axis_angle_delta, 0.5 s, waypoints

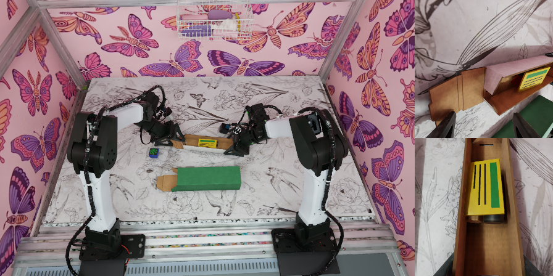R 360 -88 14, 12 69 -72, 99 -16 1, 54. L 376 112 38, -3 -59 -81, -8 -80 59, 62. Camera -156 9 877, 54 -2 -84, -4 -100 0

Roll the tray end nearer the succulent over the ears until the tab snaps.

right position: 0.2 0.2 0.0; rotation: 0.30 -0.80 0.52 1.3; gripper: 5.0
left position: 1.4 -0.8 3.8; rotation: -0.64 -0.76 0.13 6.7; gripper: 6.2
